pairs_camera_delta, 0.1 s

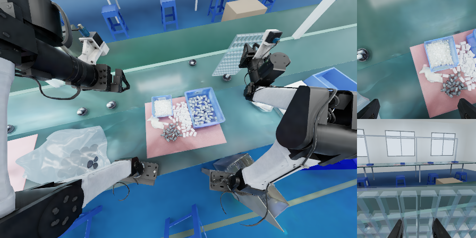R 329 -334 458, -4 -97 24, 100 -4 -2, 36. L -224 -116 347, 10 -5 99, 99 8 -10, 95. Camera 572, -5 -39 -92

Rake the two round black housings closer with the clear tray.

R: position x=+0 y=+11 z=-4 rotation rx=-1.3 ry=+0.6 rz=+0.3 grip=-36 | L: position x=+0 y=+0 z=+0
